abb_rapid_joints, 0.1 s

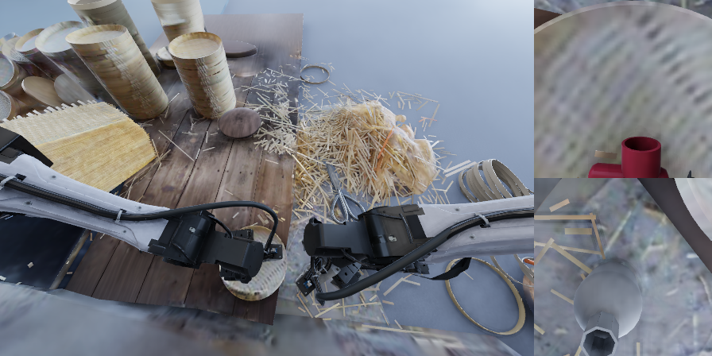R joints 93 63 31 -45 -9 -37, -37 -117 48, -18 22 -96, 76 66 1, 92. L joints -100 71 33 -33 -4 -13, -31 69 43, 2 -34 -94, -100 -7 1, 69. Camera -75 3 564, 49 6 -87, 7 -100 -3
T_ROB_R: MoveAbsJ [92.9,63.4,30.8,-44.5,-9.1,-36.8], vmax, fine, tool0;
T_ROB_R: g_MoveTo 91.8;
T_ROB_L: MoveAbsJ [-100.5,71.3,32.8,-32.9,-4.0,-13.3], vmax, fine, tool0;
T_ROB_L: g_MoveTo 69.4;

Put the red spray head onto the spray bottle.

T_ROB_R: MoveAbsJ [93.9,71.1,26.1,-33.2,-13.8,-46.5], vmax, fine, tool0;
T_ROB_L: MoveAbsJ [-99.2,72.7,29.7,-28.1,-1.1,-11.5], vmax, fine, tool0;
T_ROB_L: g_MoveTo 69.0;
